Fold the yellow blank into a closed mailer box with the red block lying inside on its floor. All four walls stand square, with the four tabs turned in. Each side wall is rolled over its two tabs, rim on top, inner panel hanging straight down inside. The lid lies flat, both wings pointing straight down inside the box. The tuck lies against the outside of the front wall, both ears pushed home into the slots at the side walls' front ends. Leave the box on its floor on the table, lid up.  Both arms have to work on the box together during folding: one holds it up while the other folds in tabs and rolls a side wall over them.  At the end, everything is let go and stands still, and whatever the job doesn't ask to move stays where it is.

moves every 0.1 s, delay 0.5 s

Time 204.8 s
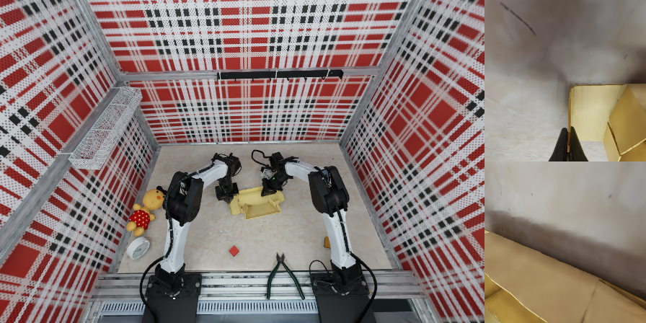C551 R521722376447584488580554524000 L481717364505599484598498521001

R506510497499500494500 L516475505
R506509497499500494500 L520477506
R506509497499500494500 L523480507
R506510497499500494500 L525485507
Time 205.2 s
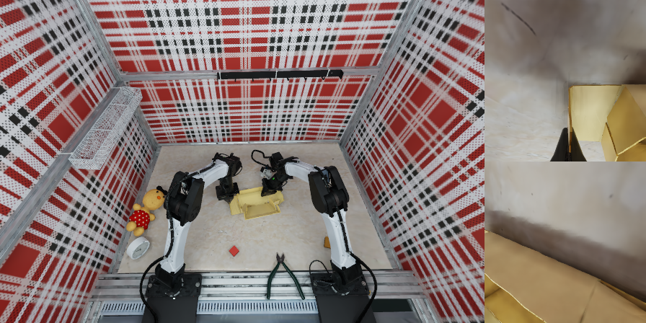C551 R521722376447584488581554524000 L481716364503599484598501521001

R506509497499500494500 L525489507502500497500
R506509497499500494500 L522492506502500497500
R506509497499500494500 L520494506502500497500
R506510497499500494500 L519495506502500497500
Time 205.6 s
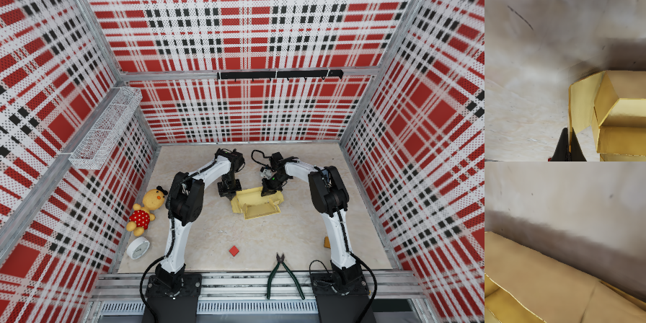C551 R521722376447584488581554524000 L484710365502599484598501520001

R506510497499500494500 L519495506502500497500
R506509497499500494500 L518496506502500497500
R506509497499500494500 L517496506502500497500
R506509497499500494500 L517497506502500497500
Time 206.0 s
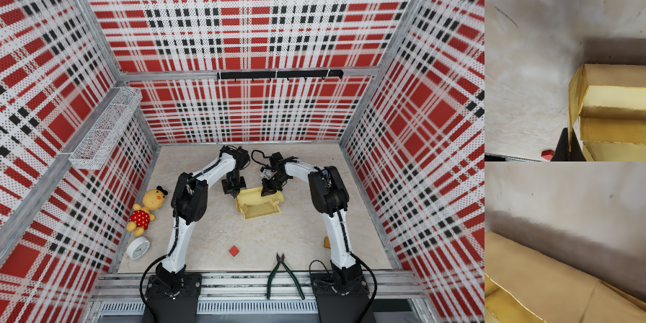C551 R521722376447584488581554524000 L489707366502599484598502520001

R506509497499500494500 L516497506502500497500
R506509497499500494500 L514497505502500496500
R506509497499500494500 L513497505503500496500
R506509497499500494500 L513497505503500495500
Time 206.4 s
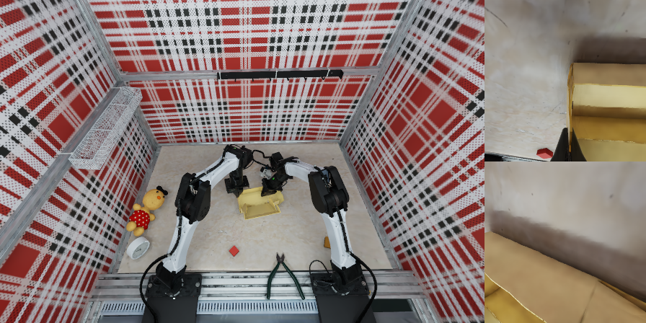C551 R521722376447584488581554524000 L492707366501599483598502520001

R506509497499500494500 L513497505503500495500
R506510497499500494500 L513497505503500495500
R506509497499500494500 L513497505503500495500
R506509497499500494500 L512497504502500495500
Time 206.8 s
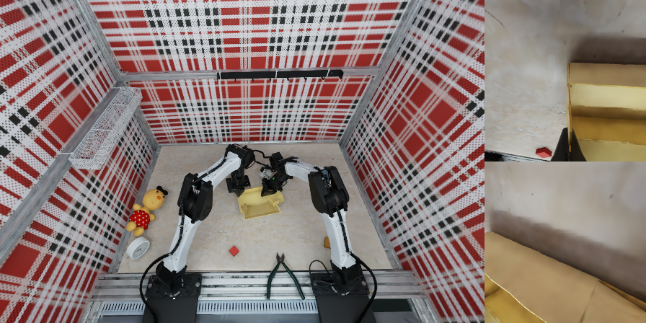C551 R521722376447584488581554524000 L492707366500599483598504520001

R506510496499500494500 L511497504502500496500
R506510497499500494500 L511497504502500496500
R506510497499500494500 L510498504502500496500
R506510497499500494500 L509498504502500496500
R506510497499500494500 L509499504502500496500
R506510497499500494500 L509499504502500496500
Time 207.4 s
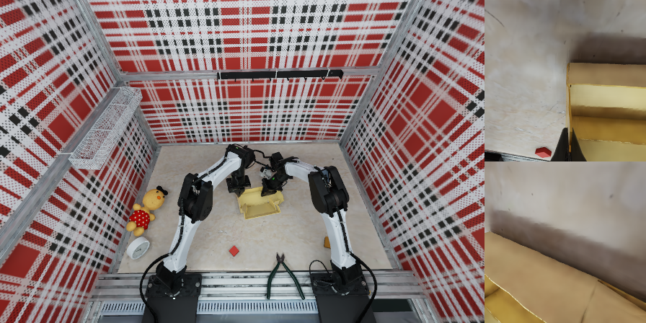C551 R521722376447584488581554524000 L493707366500599483598504520001

R506510497499500494500 L509499504502500496524
R506510497499500494500 L509499504502500496524
R506509497499500494500 L505499502502500497516
R506510497499500494500 L490502497498500503500
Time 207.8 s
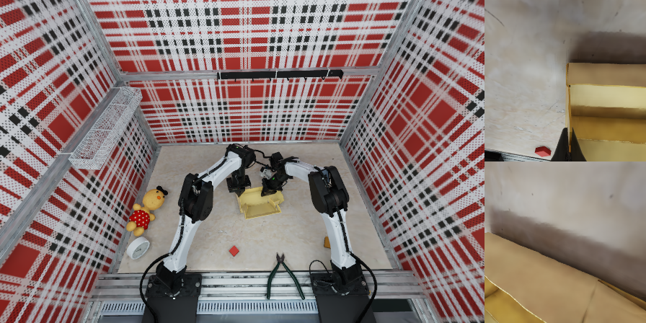C551 R521722376447584488581554524000 L493706366499599483598504521001

R506509497499500494500 L482503496497499506500
R506509497499500494500 L482502495497499507500
R506509497499500494500 L487504494498499502500
R506509497499500494500 L491506496499500497500
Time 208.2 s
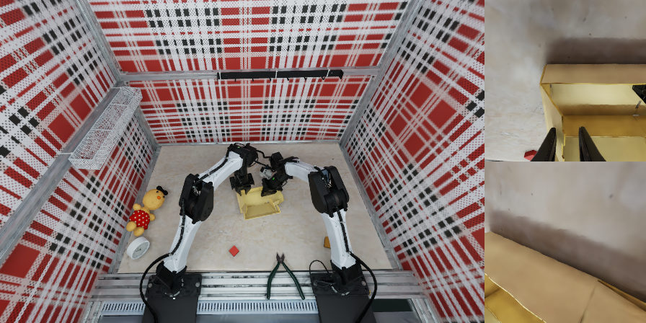C551 R521722376447584488581554524000 L500705369509599488598493519024

R506509497499500494500 L501504500501500495500
R506509497499500494500 L513493508505500492500
R506509497499500494500 L519488511507501491500
R506509497499500494500 L518488511507501492500
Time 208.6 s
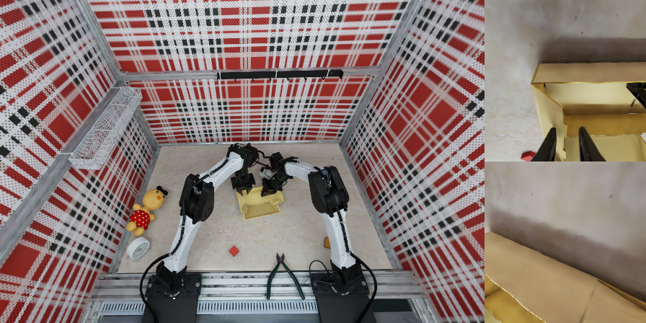C551 R521722376447584488581554524000 L498707368508599486598495520024

R506510497499500494500 L516491510506501492500
R506510496499500494500 L515494509506501492500
R506509497499500494500 L515497509506501492500
R506509497499500494500 L514499509506501492500
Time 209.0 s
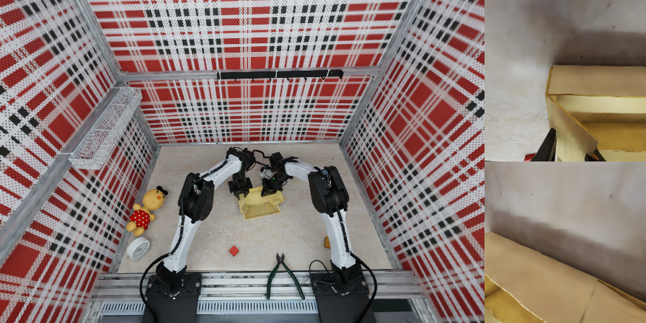C551 R521722376447584488581554524000 L496711366507598482598497522024

R506509497499500494500 L514499509506501493500
R506509497499500494500 L514499509506501493500
R506509497499500494500 L514499509505501493500
R506509497499500494500 L514499509505501493500
R506509497499500494500 L514499509505501494500
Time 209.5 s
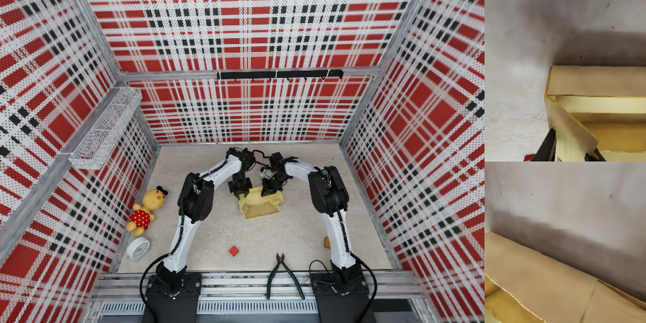C551 R521722376447584488581554524000 L496712366508598482597496522024

R506509497499500494500 L514499509505501493500
R506510497499500494500 L513499509505501494500
R506509497499500494500 L513499509505501494500
R506509497499500494500 L513499509505501494500
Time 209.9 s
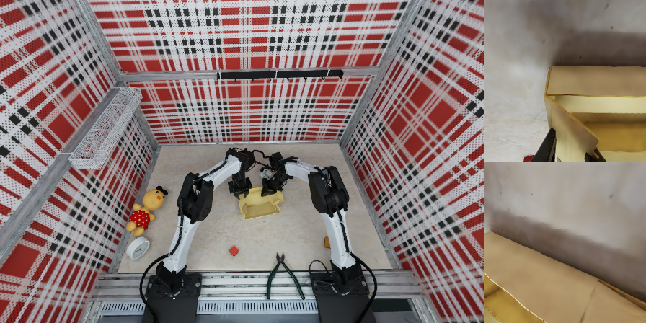C551 R521722376447584488581554524000 L496712366508598483597496522024

R506509497499500494500 L512488509505501494500
R506509497499500494500 L510476508505501494500
R506509497499500494500 L496475506505501500514
R506509497499500494500 L483475503506501506514
R506509497499500494500 L481479501505501507507
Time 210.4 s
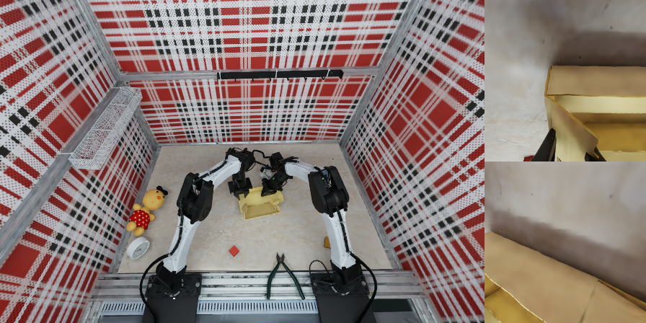C551 R521722376447584488581554524000 L496712366508598483597496522024

R506509497499500494500 L481482498503501507500
R506509497499500494500 L485486497502501506500
R506509497499500494500 L487499496500501506500
R506509497499500494500 L489507496500501505500
R506509497499500494500 L490511497501501504500
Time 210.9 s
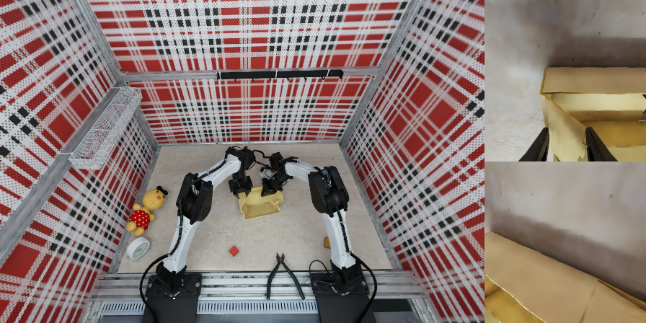C551 R521722376447584488581554524000 L496709368509599487597494522038

R506509497499500494500 L492508499501501504500
R506509497499500494500 L493505502502501503500
R506509497499500494500 L494504503503501503500
R506509497499500494500 L493506501502501503500
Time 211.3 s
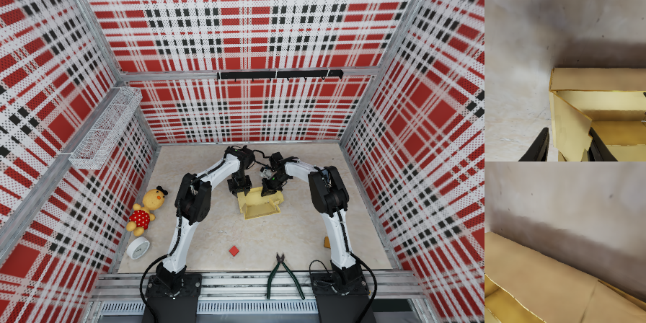C551 R521722376447584488581554524000 L495710367507599487598496522038

R506509497499500494500 L493506500501501504500
R506509497499500494500 L493505501501501504500
R506509497499500494500 L494505501501501504500
R506509497499500494500 L493508499500501504500
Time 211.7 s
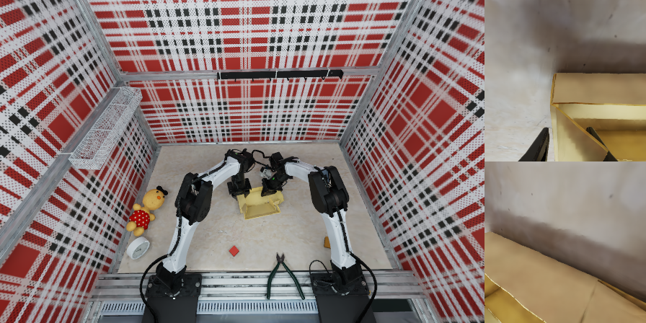C551 R521722376447584488581554524000 L495714367507599488598496522038

R506509497499500494500 L492507498499501505500
R506509497499500494500 L492505497499501505500
R506509496499500494500 L492504497499501505500
R506509497499500494500 L492504497499501505500
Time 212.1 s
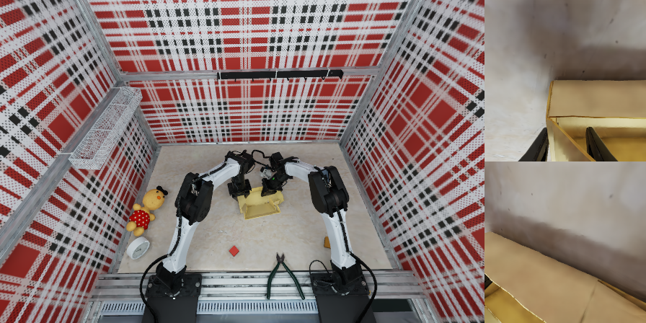C551 R521722376447584488581554524000 L495716368508599489598495521038

R506510497499500494500 L491504497499501505500
R506509497499500494500 L491503496498501505500
R506509497499500494500 L492503496498500505500
R506509497499500494500 L493503496498500504500
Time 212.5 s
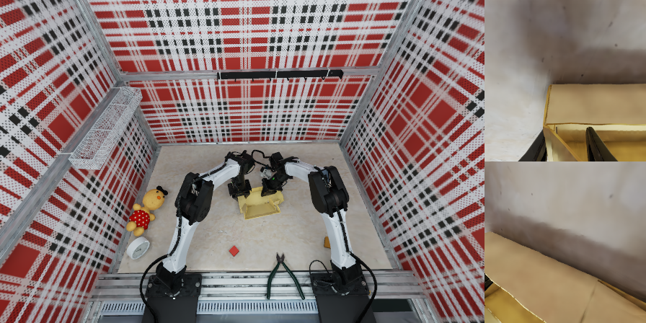C551 R521722376447584488581554524000 L495717368508599490598494521038

R506509497499500494500 L495502497498500503500
R506509497499500494500 L498502498
R506509497499500494500
R506509497499500494500
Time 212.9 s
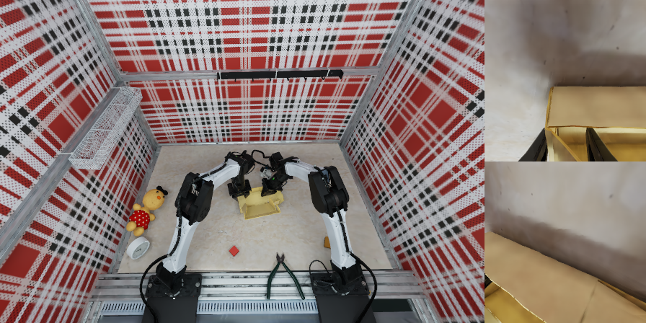C551 R521722376447584488581554524000 L494717368506599490598496521038

R506509497499500494500 L501498501
R506509497499500494500 L502497502
R506509497499500494500 L502497502
R506509497499500494500 L502498502
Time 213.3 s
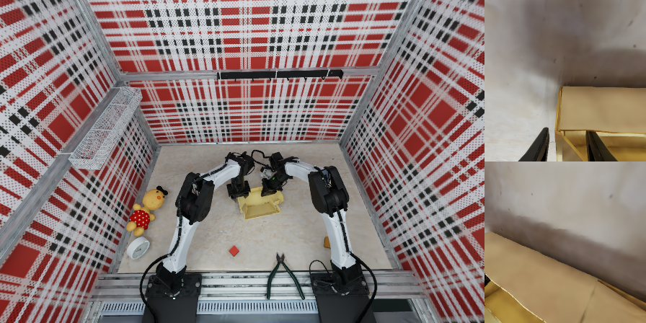C551 R521722376447584488581554524000 L493718367503599488598500521038

R506509497499500494500 L501499501
R506509497499500494500
R506509497499500494500
R506509497499500494500 L501500500500500499462
R506509497499500494500 L501500500501500499462
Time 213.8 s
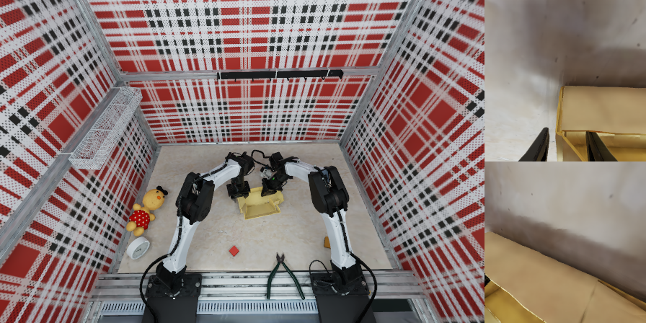C551 R521722376447584488581554524000 L493718367503599488598500521038

R506509497499500494500 L501500501501500499485
R506510497499500494500 L505500502
R506509497499500494500 L505500502
R506509497499500494500 L504500502
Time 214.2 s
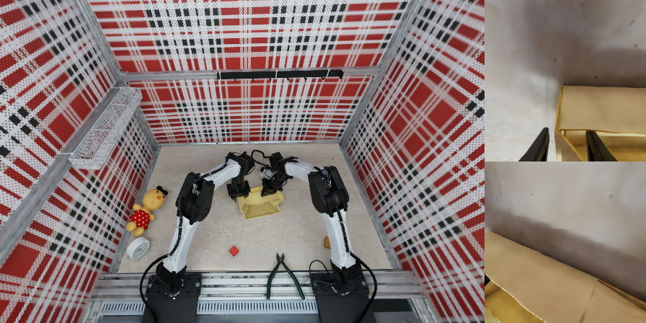C551 R521722376447584488581554524000 L493718367502599488598500521016

R506510497499500494500 L504500502
R506509497499500494500 L504500502
R506509497499500494500 L504500502
R506509497499500494500 L504500502
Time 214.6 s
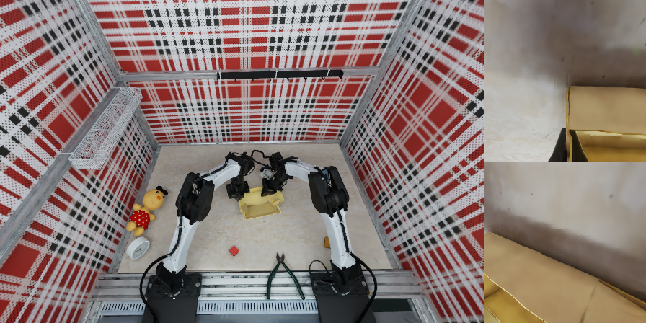C551 R521722376447584488581554524000 L492718366501599488598502521003

R506510497499500494500 L504500502
R506509497499500494500 L504500501
R506509497499500494500 L504500502
R506509497499500494500 L504500502
R506509497499500494500 L504500502
R506510497499500494500 L504500502
R506510497499500494500 L504500501501500498534
R506509497499500494500 L504500501501500498534
R506509497499500494500 L502499501500500499522
R506509497499500494500 L497497497
R506509497499500494500 L494497497498500503500
R506509497499500494500 L494497497498500503500
R506510497499500494500 L495484497499500503500
R506509497499500494500 L496472499
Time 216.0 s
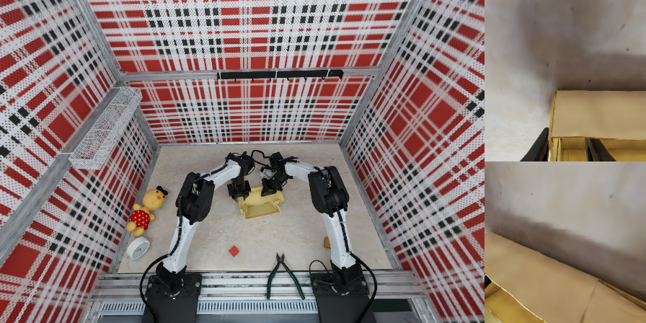C551 R521722376447584488581554524000 L495719368506599490598496521036

R506509497499500494500 L496463500
R506509497499500494500 L496458499
R506509497499500494500 L495468497
R506509497499500494500 L494478496
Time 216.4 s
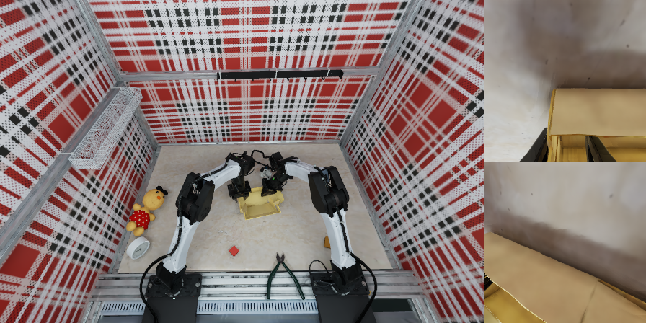C551 R521722376447584488581554524000 L494718367505599488598498521036

R506510497499500494500 L504487498498500498500
R506509497499500494500 L515490502498500495500
R506509497499500494500 L523494505499500491500
R506509497499500494500 L524506502498500491500
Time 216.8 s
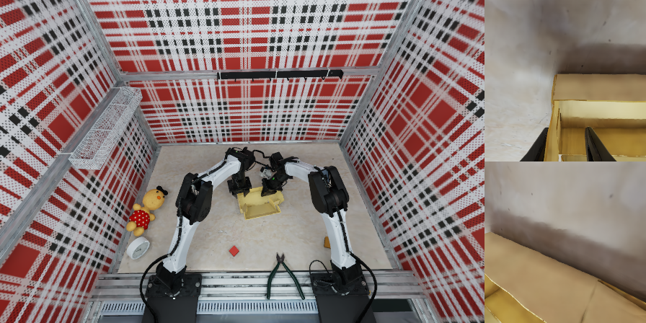C551 R521722376447584488581554524000 L495709368505599489598497521036

R506509497499500494500 L519519498496500495500
R506509497499500494500 L517523500497500497500
R506509497499500494500 L512521500
R506509497499500494500 L508520501
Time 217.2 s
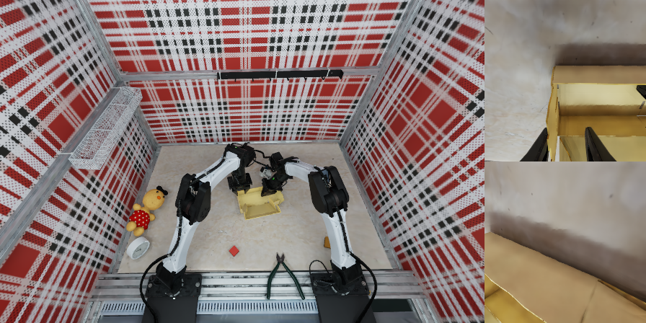C551 R521722376447584488581554524000 L497703370509599491598493520036

R506509497499500494500 L505517502
R506509497499500494500 L503518502
R506509497499500494500 L502518501
R506509497499500494500 L501518500
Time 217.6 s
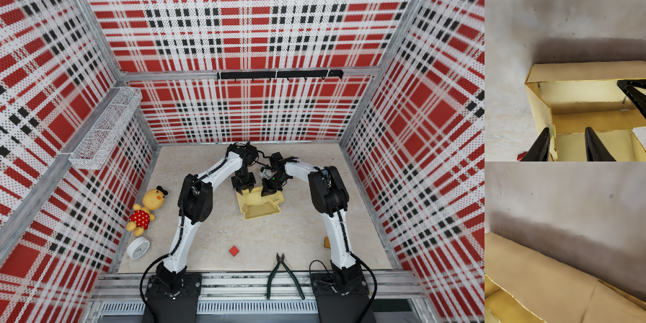C551 R521722376447584488581554524000 L502706369513598488597490520036

R506509497499500494500 L500519500
R506509497499500494500 L498520499
R506509497499500494500 L499517500
R506509497499500494500 L499513501
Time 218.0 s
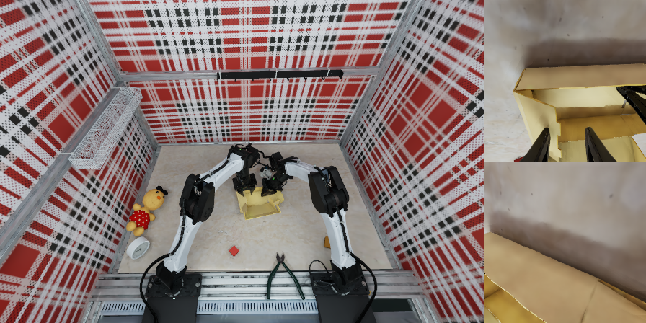C551 R521722376447584488581554524000 L503708369514598489597489520036

R506509497499500494500 L500510501
R506509497499500494500 L499510500
R506509497499500494500 L499510500
R506509497499500494500 L499509500
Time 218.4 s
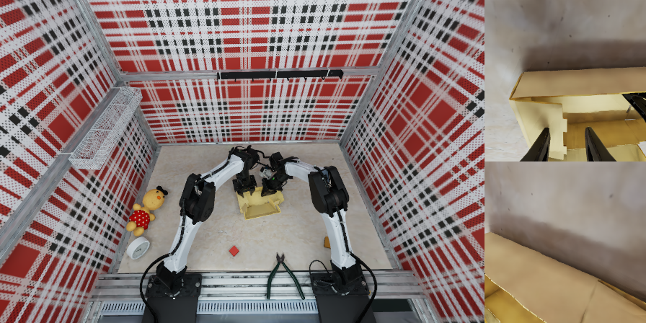C551 R521722376447584488581554524000 L502711369514598488597489520036

R506509497499500494500 L499508500
R506510497499500494500 L499507500
R506510497499500494500 L499506500
R506509497499500494500 L499504500
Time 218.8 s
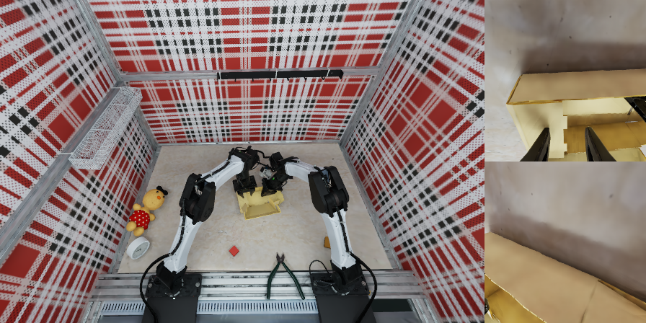C551 R521722376447584488581554524000 L503712369514598488597489520036

R506509497499500494500 L500502500
R506509497499500494500
R506509497499500494500
R506509497499500494500
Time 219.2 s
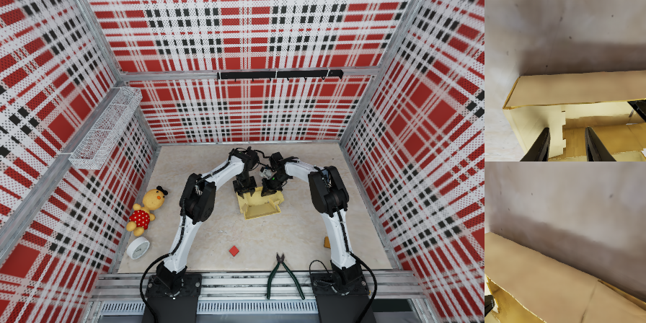C551 R521722376447584488581554524000 L503713369514598488597489520036

R506509497499500494500
R506509497499500494500 L497485499
R506509497499500494500 L494472499
R506510497499500494500 L480470496501500505500
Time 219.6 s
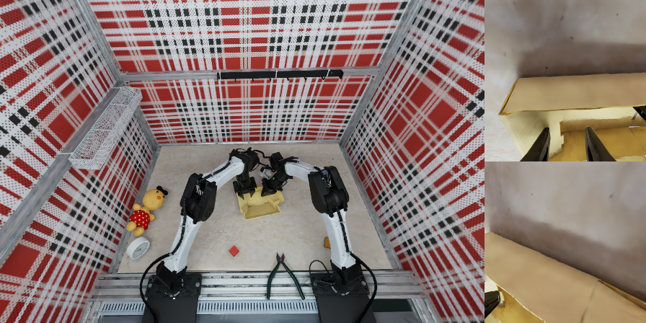C551 R521722376447584488581554524000 L503714369514598487597489520036

R506509497499500494500 L467472494502500509500
R506509497499500494500 L462476492502500511500
R506509497499500494500 L470477494503501508500
R506509497499500494500 L483479498504502505500
R506509497499500494500 L492492499504502502500
R506509497499500494500 L495502499504502501500
R506509497499500494500 L496506501504502501500
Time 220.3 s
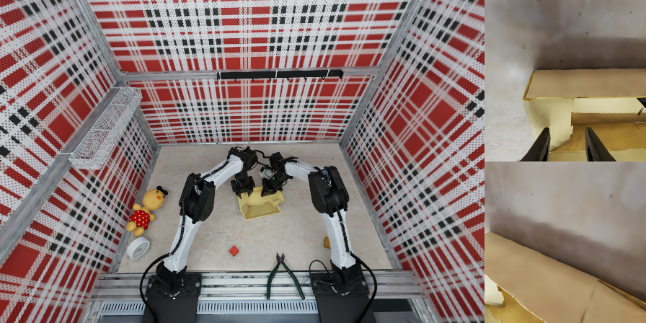C551 R521722376447584488581554524000 L497711367508598485597496522036

R506509497499500494500 L499500505506502500500
R506509497499500494500 L501498508506502499500
R506509497499500494500 L500499506505502499500
R506509497499500494500 L500501505505502499500
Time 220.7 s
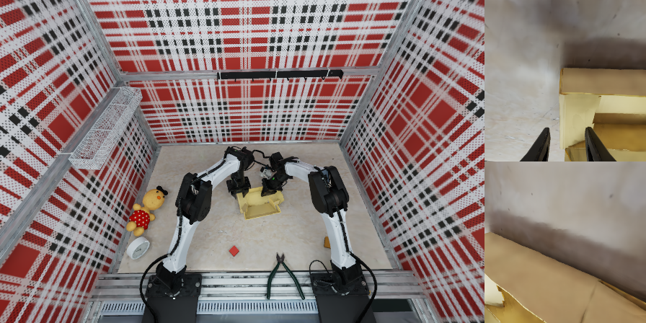C551 R521722376447584488581554524000 L493712366504599484597500522036

R506509497499500494500 L499502504504502500500
R506509497499500494500 L500502504504502500500
R506509497499500494500 L500501504504502500500
R506509497499500494500 L499503503503502500500
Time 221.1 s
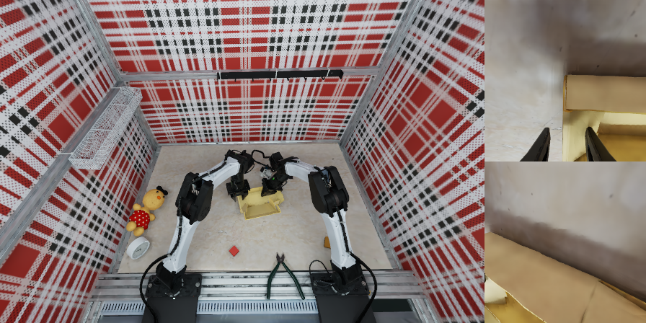C551 R521722376447584488581554524000 L493715366504599485597500522036

R506509497499500494500 L499502502503502501500
R506509497499500494500 L499499502503502501500
R506509497499500494500 L499498502
R506509497499500494500 L498498501
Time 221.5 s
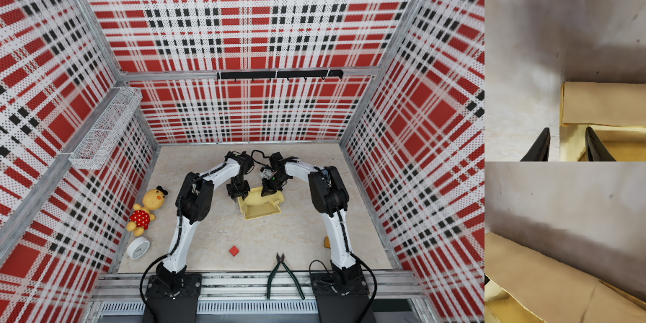C551 R521722376447584488581554524000 L493717366505599486597499522036

R506509497499500494500 L498497501
R506509497499500494500 L498497500
R506509497499500494500 L499496501
R506509497499500494500 L499496500
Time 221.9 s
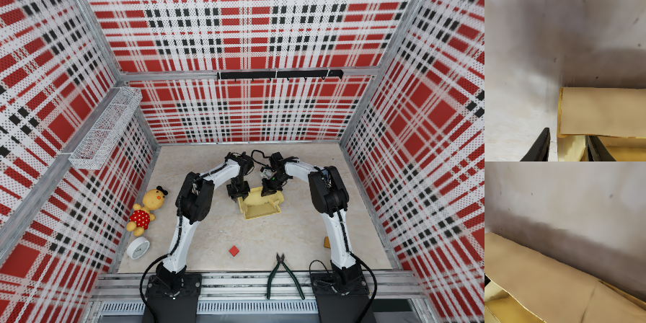C551 R521722376447584488581554524000 L493718367505599487597498522036

R506509497499500494500 L500496500
R506509497499500494500 L501496500
R506509497499500494500 L501495501
R506509497499500494500 L502494501
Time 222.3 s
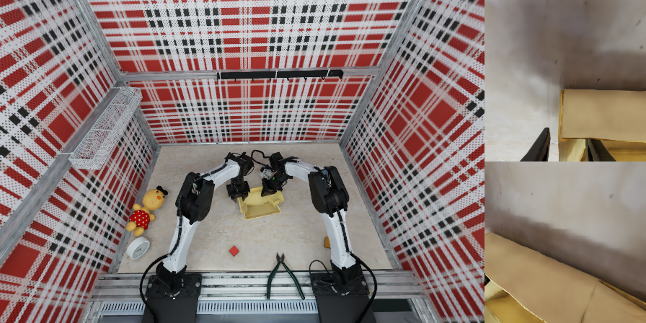C551 R521722376447584488581554524000 L493719367504599487598499522036

R506509497499500494500 L502494501
R506509497499500494500 L501495501
R506510497499500494500 L501496501
R506509497499500494500 L501498501
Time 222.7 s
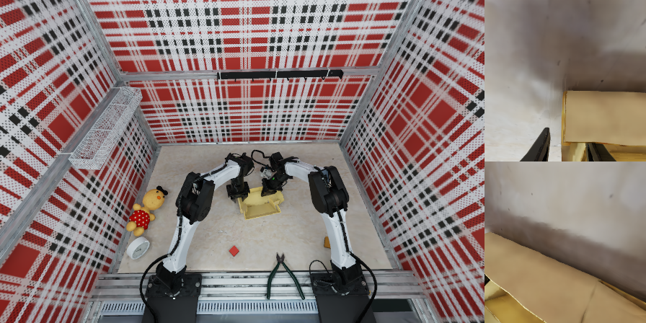C551 R521722376447584488581554524000 L492719367502599488598500521036

R506509497499500494500
R506509497499500494500
R506509497499500494500
R506509497499500494500 L500500500499499500464
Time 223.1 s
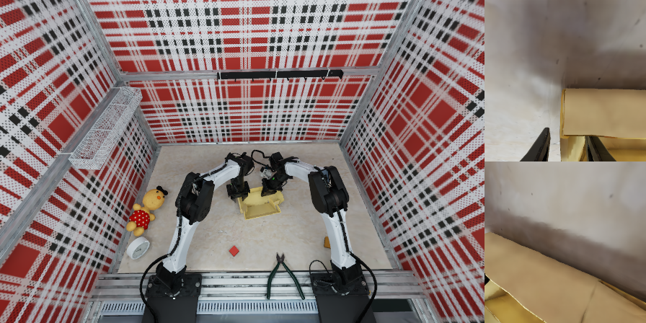C551 R521722376447584488581554524000 L493718367503599489598499520036

R506510497499500494500 L500500500499499500464
R506509497499500494500 L500500500499499500487
R506510497499500494500 L502500501
R506509497499500494500
R506510497499500494500 L502500501
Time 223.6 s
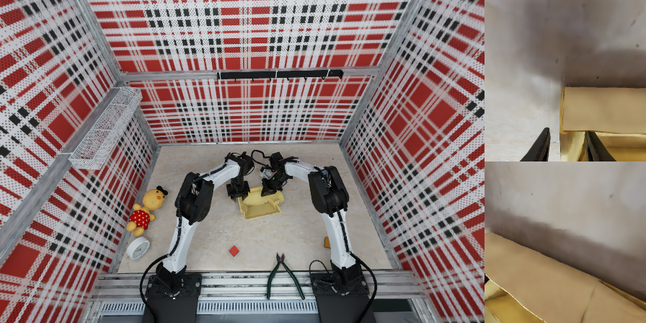C551 R521722376447584488581554524000 L493718367503599489598499520014

R506510497499500494500 L502501501
R506510497499500494500 L502501501
R506509497499500494500 L502502501
R506510497499500494500 L502502501
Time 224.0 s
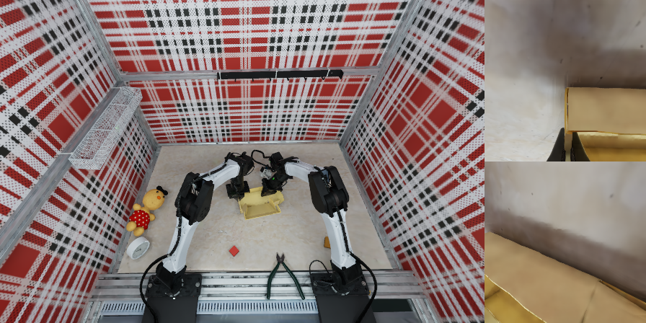C551 R521722376447584488581554524000 L492718367502599489598501521005

R506510497499500494500 L502502501
R506510497499500494500 L502502501
R506510497499500494500 L502503500
R506510497499500494500 L502502500
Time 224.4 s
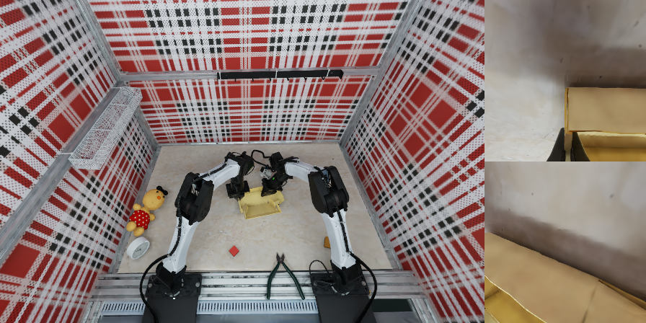C551 R521722376447584488581554524000 L492717367502599489598501521005

R506510497499500494500 L501502500
R506510497499500494500 L501502500
R506510497499500494500 L501502499
R506510497499500494500 L501502499
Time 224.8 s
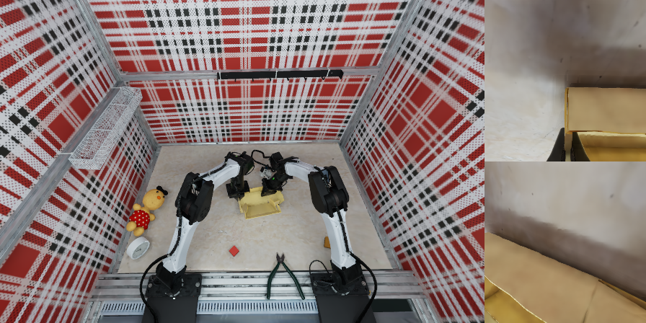C551 R521722376447584488581554524000 L492717367502599488598501521006

R506510497499500494500 L501502499
R506510497499500494500 L501502499
R506510497499500494500
R506510497499500494500
R506510497499500494500
R506510497499500494500
R506510497499500494500
R506495497499500494500
R506480497499500494500
R506468497499500494500
R512461496499507494500 L497500500
R516455496501513494500 L493500500501501503496
R521449497503518494500 L492494501500508505496
R523445499505521494500 L493488506500515505496
R524446502505523493500 L495482510500522504496
R527451503504524493500 L495480512500525504496
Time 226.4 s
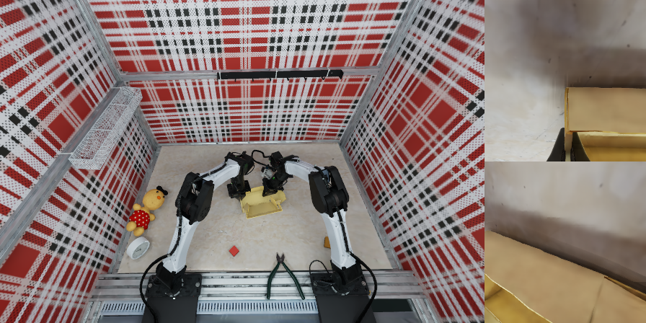C551 R523721375452587485584550522000 L495718368507599489598495522005

R528454502503525492500 L493480509499527505496
R529455499503525492500 L491481507498527506496
R519462492507520493500 L489488502497521506496
R510470487510515493500 L487494496497514506496
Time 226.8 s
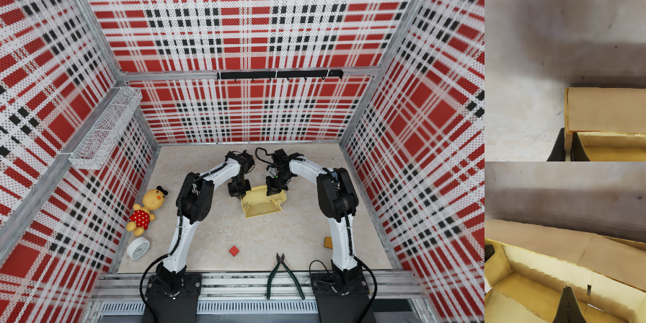C551 R528711372457590492590543509000 L496715370507599490599495513006

R502477487512511494500 L486498493497508506496
R497479496511508497500 L488499495498505505496
R496479502512507498500 L489499497498503504496
R498478504512506499500 L490499497498502504496
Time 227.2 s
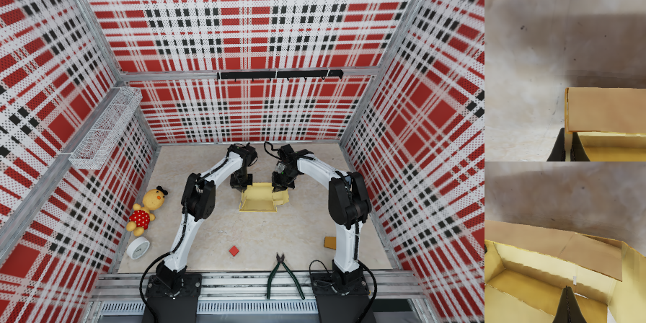C551 R535703371465594501593535490000 L497709375505599491599494490005

R498478502512506498500 L492499498499502504496
R496476500513505499500 L495500499
R496476501513505500500 L497500501
R497477501512505500500
